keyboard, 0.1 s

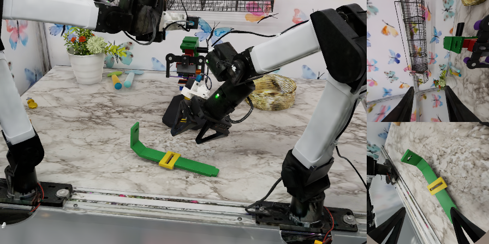R 10 518 883, -65 75 5, 67 55 49, 84. L -61 299 1096, 21 21 96, -6 98 -20, 53. Camera 617, 0 48 88, 100 0 0

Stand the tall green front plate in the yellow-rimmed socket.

R> a3 f4 w1 i2 q3 l2 z4
